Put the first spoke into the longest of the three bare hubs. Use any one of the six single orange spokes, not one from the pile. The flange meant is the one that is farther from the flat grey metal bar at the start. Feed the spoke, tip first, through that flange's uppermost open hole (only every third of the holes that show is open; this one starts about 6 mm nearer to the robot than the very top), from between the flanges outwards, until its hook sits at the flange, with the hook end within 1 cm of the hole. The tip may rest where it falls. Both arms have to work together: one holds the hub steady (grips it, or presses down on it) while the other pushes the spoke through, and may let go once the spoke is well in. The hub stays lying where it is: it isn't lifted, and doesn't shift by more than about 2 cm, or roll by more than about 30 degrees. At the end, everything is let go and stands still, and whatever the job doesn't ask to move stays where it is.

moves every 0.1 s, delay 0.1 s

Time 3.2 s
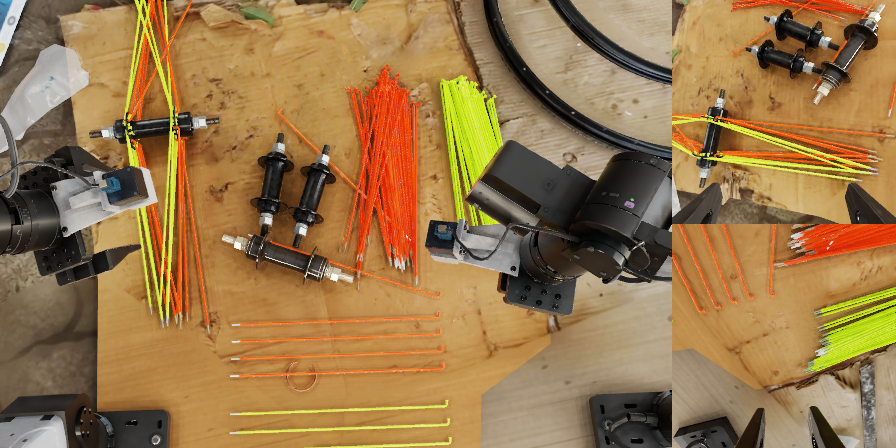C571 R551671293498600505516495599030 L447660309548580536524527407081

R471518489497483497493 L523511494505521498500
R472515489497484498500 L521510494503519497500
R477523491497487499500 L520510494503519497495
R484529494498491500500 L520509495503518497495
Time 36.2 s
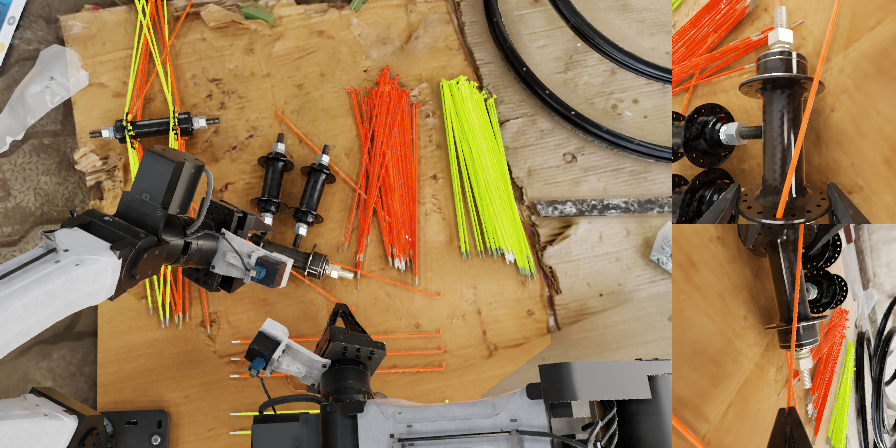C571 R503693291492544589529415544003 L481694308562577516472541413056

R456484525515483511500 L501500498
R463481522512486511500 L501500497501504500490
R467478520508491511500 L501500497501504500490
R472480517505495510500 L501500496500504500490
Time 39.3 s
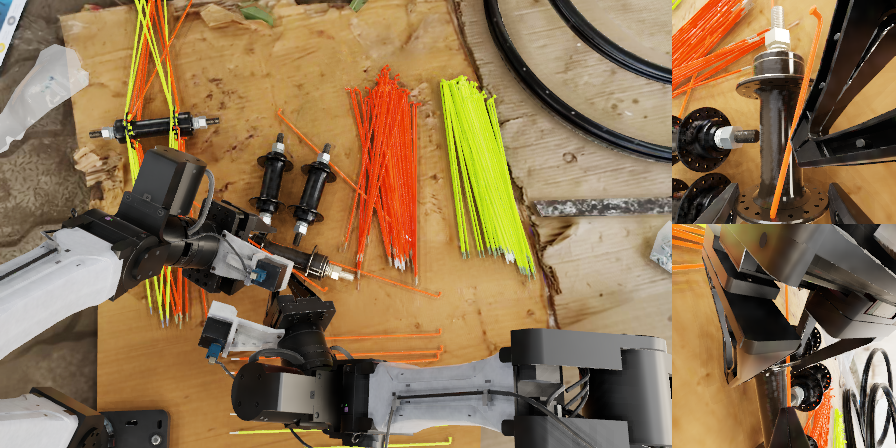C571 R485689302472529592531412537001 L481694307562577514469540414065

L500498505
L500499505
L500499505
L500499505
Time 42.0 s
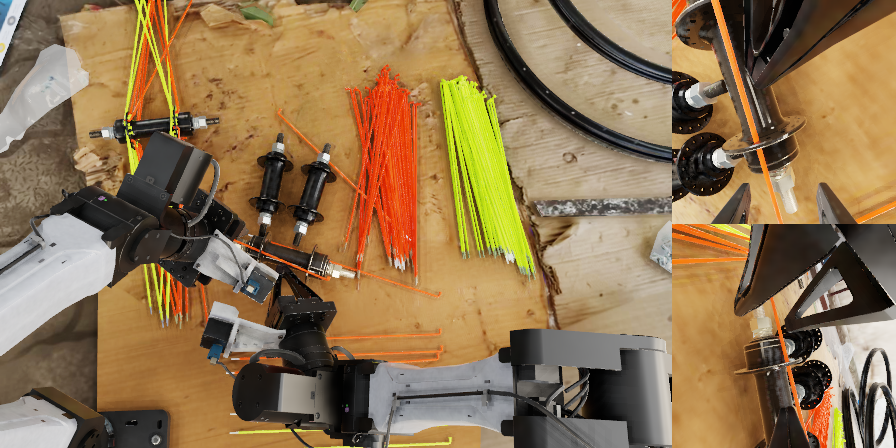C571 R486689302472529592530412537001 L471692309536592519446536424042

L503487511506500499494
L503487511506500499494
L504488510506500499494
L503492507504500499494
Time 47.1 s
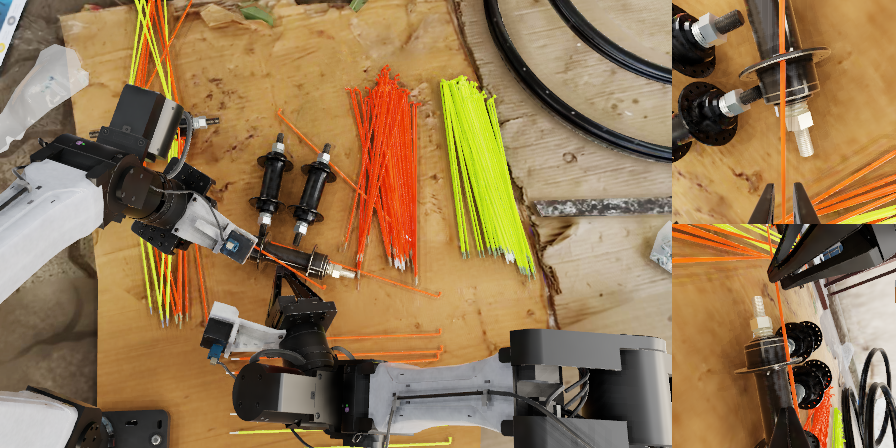C571 R486689302473529592530412537001 L464690316533594511449527418014

L505502501498501497500
L505501501498501497500
L505499501498501497500
L504499500
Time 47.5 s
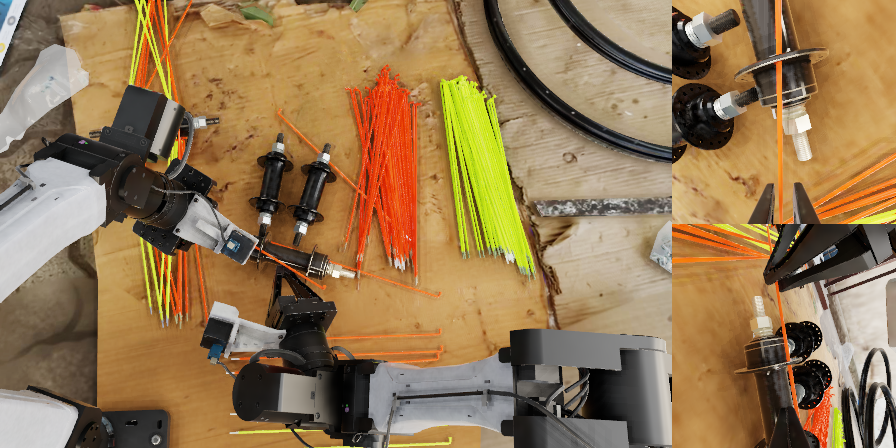C571 R486689302473529592530412537001 L464691316533594510449526418014

L504499501
L504500501
L503499501
L502498502
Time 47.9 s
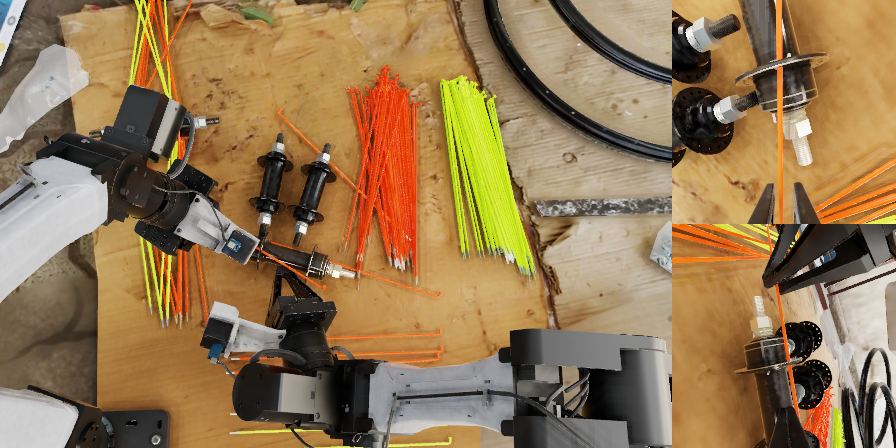C571 R486689302473529592530412537001 L465691316535593508449526418014

L501497502
hold
hold
L499501498
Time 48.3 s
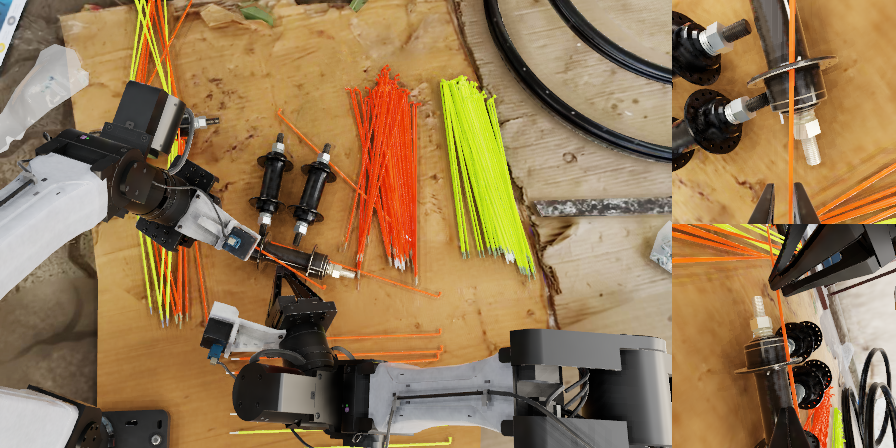C571 R486689302473529592530412537001 L465690317536593509449527418014

L499501498
L499501499
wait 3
R500499498500500501506 L499502499
R501499496 L499503499
R503496491500500500514 L499504498
R504493487500500500507 L499504498
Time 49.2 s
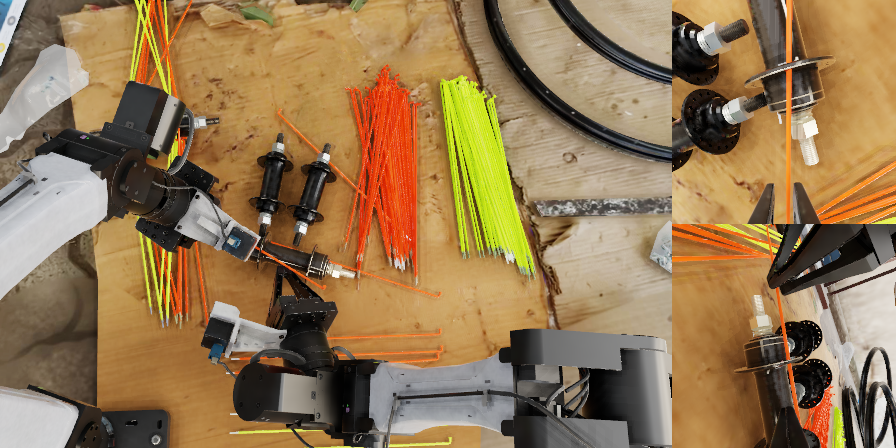C571 R486690302473529592530412537005 L465691316536593508449527418014

R504489482500500500507 L499504498500500501495
R504488482 L499504498500500501495
R505490485 L499504498
R505492488500501499511 L499504498500500501495
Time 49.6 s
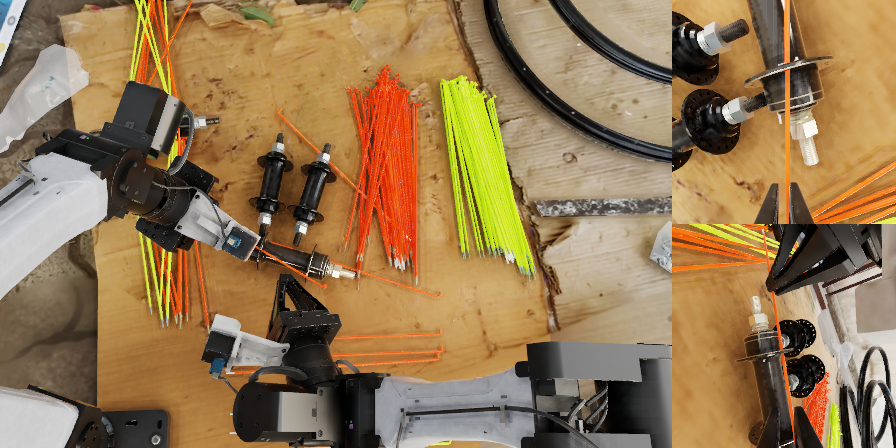C571 R487686297472529591531413537011 L465691316536593508449527418008

R505494491500501499511 L499504498500500501495
R503493492500501499506
R502492492
R500492493
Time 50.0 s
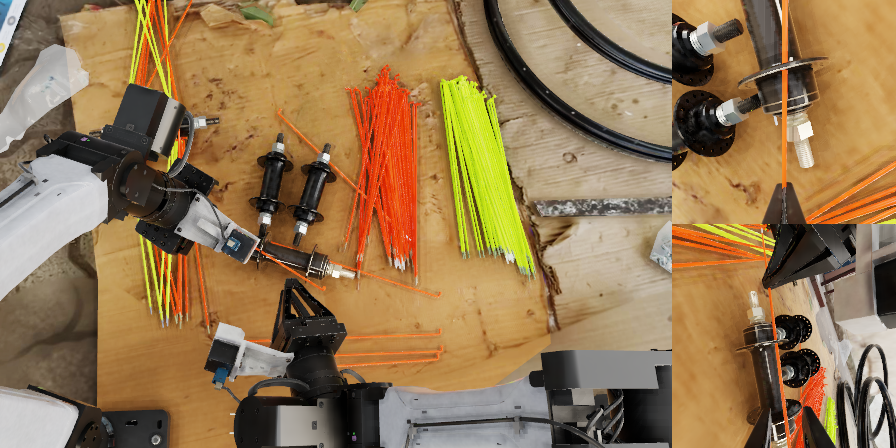C571 R489684294473530592530412537022 L465691316536593508449526418002

R499491493501500501508
R498490493501500501508
R497491494
R497492496
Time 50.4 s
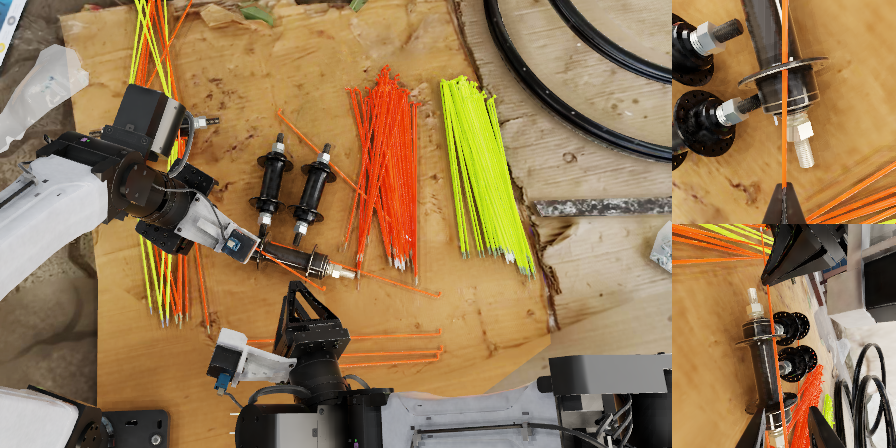C571 R490683293473530592530412537030 L465691316536593508449526418002

R496494497
R496494498
R496494498
R495494498
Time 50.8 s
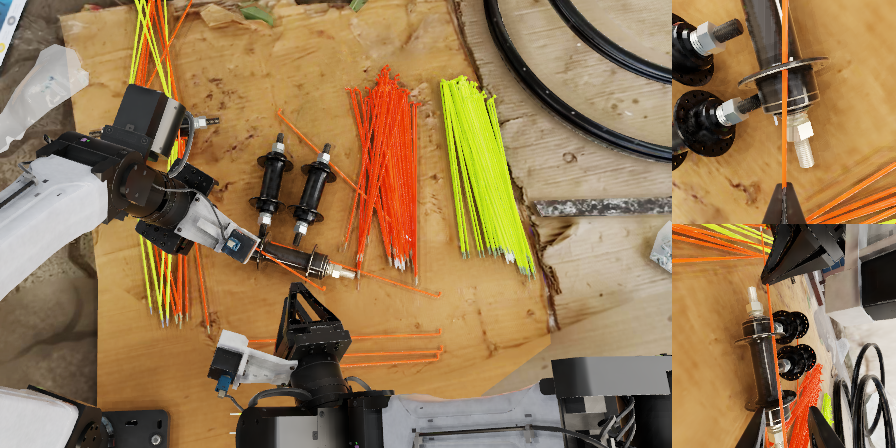C571 R490683293474530592529412537030 L465691316536593508449526418002

R496494498
R496495498
R499498499
hold
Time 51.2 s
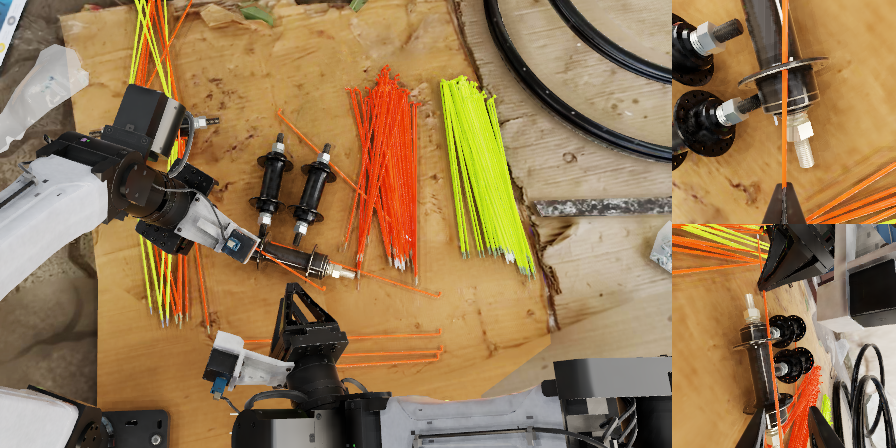C571 R489682292473529592531412537030 L465691316536593508449526418002

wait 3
L499500501501500502500
L499499501502501503500
L497498502503501505500
L496496504505502507500
L494495506506503508500
L492493508506503509500
L488493510505502507500
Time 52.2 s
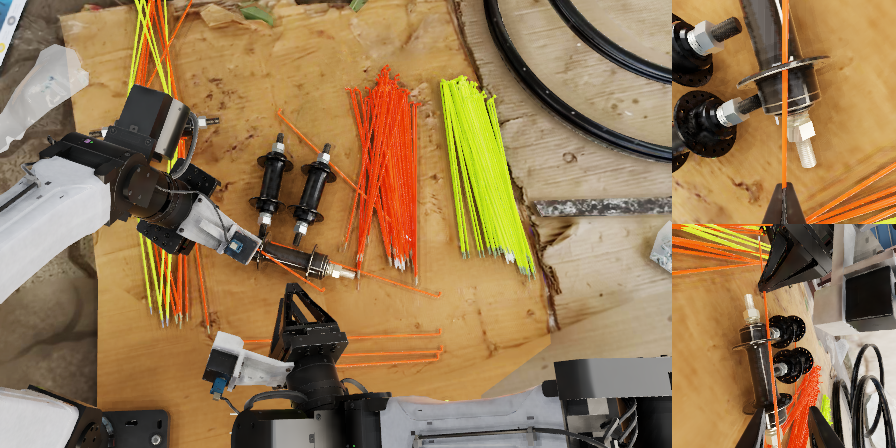C571 R489681292473529592531412537030 L465691316533594510447527419002

L484492513505502507500
L481493514504501506500
L480493515503500505500
L483494512501501504500
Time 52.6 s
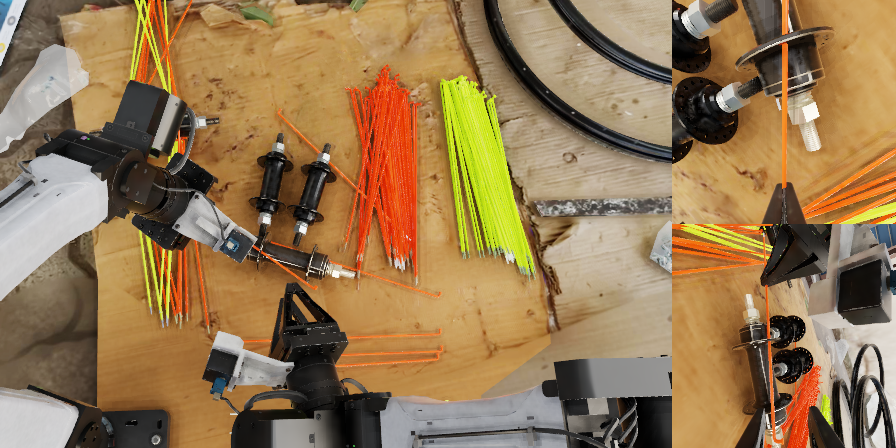C571 R489681292473529592531412537030 L461691319529595513445528421002

L488494510501501503500
L490494508
L490494508
L489494508
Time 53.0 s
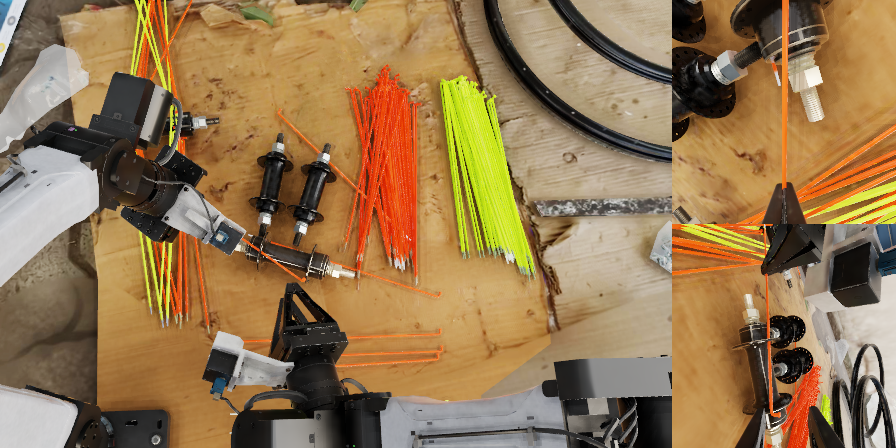C571 R489681292473529592531412537030 L459691321528595513445528421002

L490494508
L493494506
L496494504
L497494503
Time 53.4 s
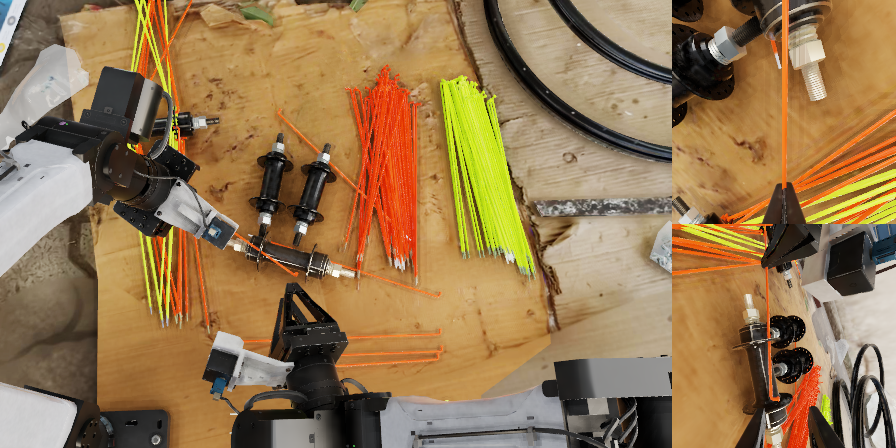C571 R489681292473529592531412537030 L457691322528595514445528421002

L497494502
L498495502
L499497501
L499498500
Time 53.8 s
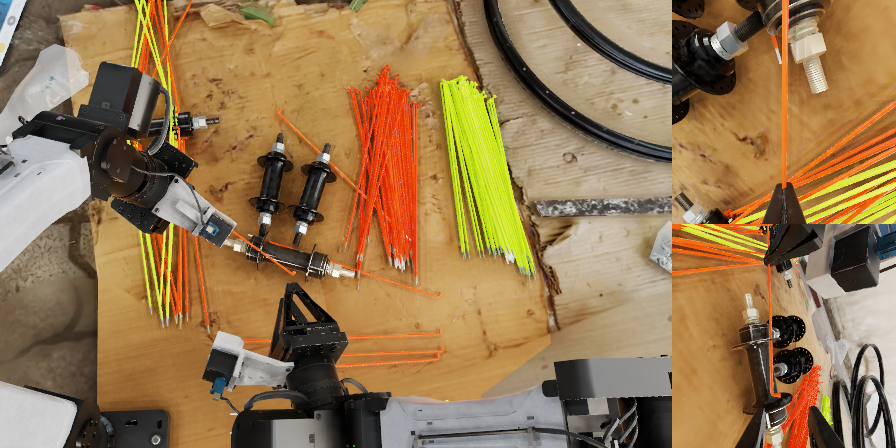C571 R489681292473529592531412537030 L456690323527595513444527422002

hold
hold
hold
L501499501
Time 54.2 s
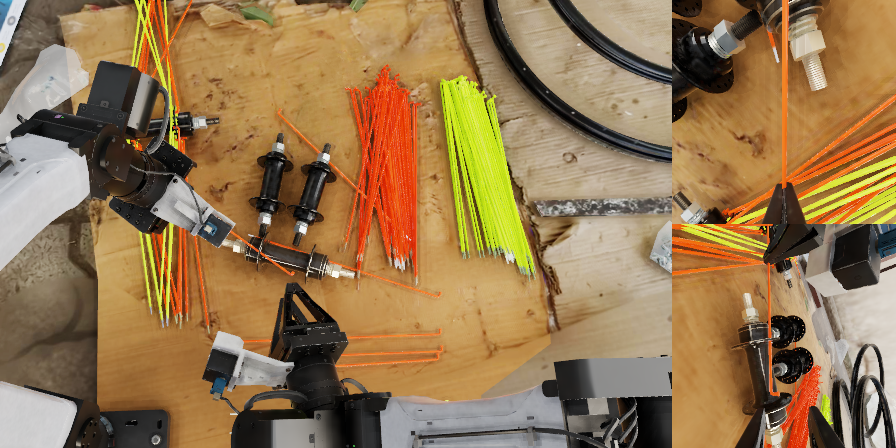C571 R489681292473529592531412537030 L456690323527596513444526422002

L501499501
L499499502
L496499504
L490499505500498499500
L486500506500497499500
L483501504499496499500
L484501504499496498500
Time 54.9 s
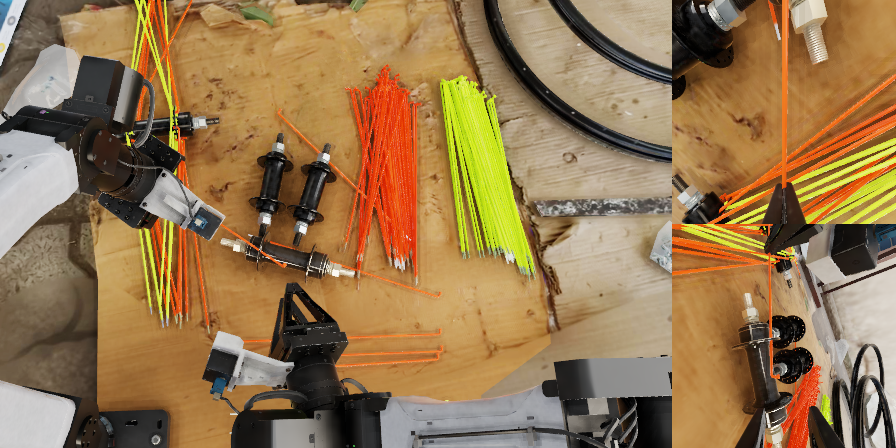C571 R489681292473529592531412537030 L451689325526596515447527420002

L490501502499497498500
L492501501499498498500
L494502501499498498500
L494502501499498498500
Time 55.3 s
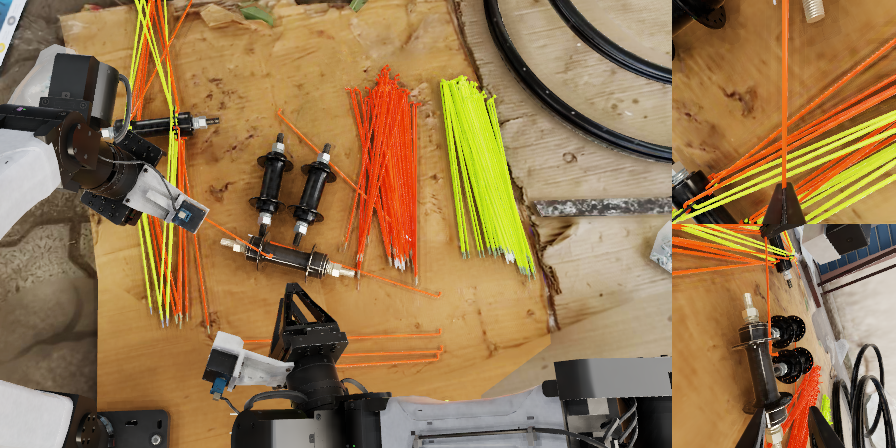C571 R489681292473529592531412537030 L446689326525596516450526417002

L494502501499498498500
L495502500
L497501500
L498501501
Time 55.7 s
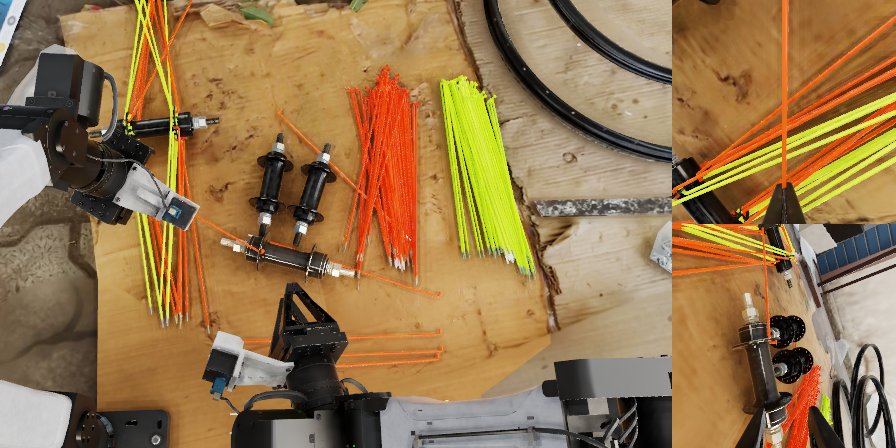C571 R489681292473529592531412537030 L443689326525596516453526416002

L499501502
L499501502
L499501502
hold
